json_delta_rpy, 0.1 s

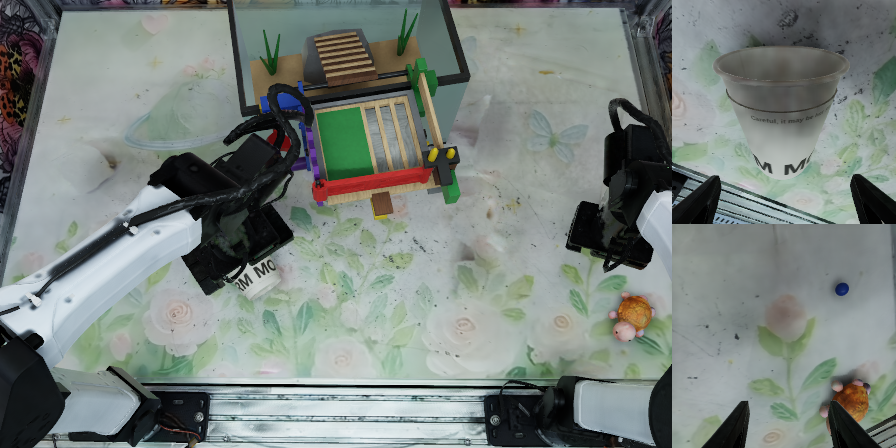R 245 -383 69, 2 -23 -97, -36 -91 21, 57. L 215 145 99, -2 -3 -100, 58 -81 2, 93. Camera -1 3 844, 34 2 -94, 1 -100 -2

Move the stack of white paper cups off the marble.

{"right": {"position": {"x": 5.0, "y": -7.2, "z": -0.7}, "rotation": {"roll": 1.3, "pitch": -0.1, "yaw": -0.6}, "grip": 0.59}, "left": {"grip": 1.00}}
